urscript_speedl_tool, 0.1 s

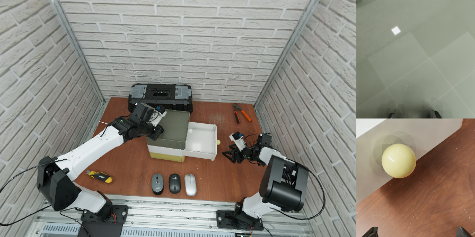R 282 774 423, -64 59 49, 70 19 69, 64. L -86 636 462, 41 75 52, 79 0 -61, 31. Camera 859, 1 77 64, 100 -1 0

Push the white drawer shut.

speedl(in_tool([0.051, -0.056, 0.142, 0.37, 0.34, -0.44]), a=5) # right
rq_move(83) # right
speedl(in_tool([-0.003, -0.002, 0.002, 0.00, 0.00, 0.00]), a=5) # left
rq_move(171) # left
